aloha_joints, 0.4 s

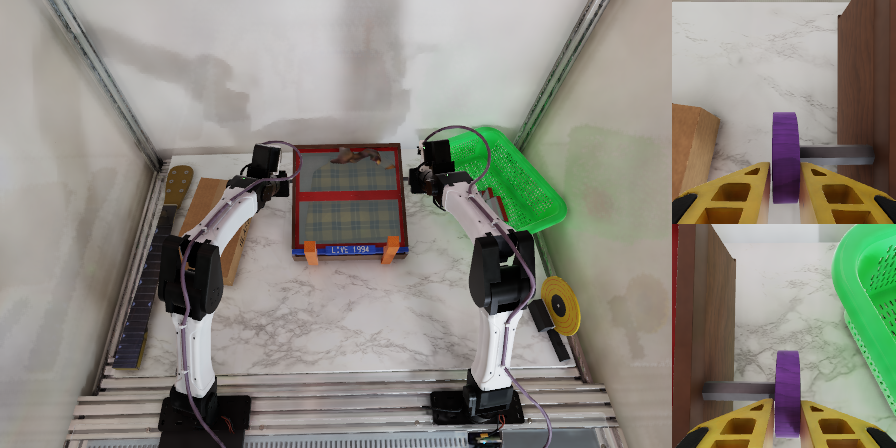R joints 10 121 98 -25 4 6, 563 -234 131, 67 3 -74, 2 -100 -2, 12. L joints -15 123 102 -26 -10 -11, 563 170 133, 68 -2 -73, -2 -100 1, 12. Camera -104 1 986, 52 0 -85, -2 -100 -1
[-0.266, 2.152, 1.779, -0.456, -0.176, -0.185, 0.13, 0.167, 2.109, 1.717, -0.443, 0.067, 0.103, 0.13]

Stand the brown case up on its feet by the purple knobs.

[-0.281, 1.968, 1.732, -0.484, -0.220, -0.207, 0.00, 0.179, 1.932, 1.681, -0.453, 0.092, 0.097, 0.00]
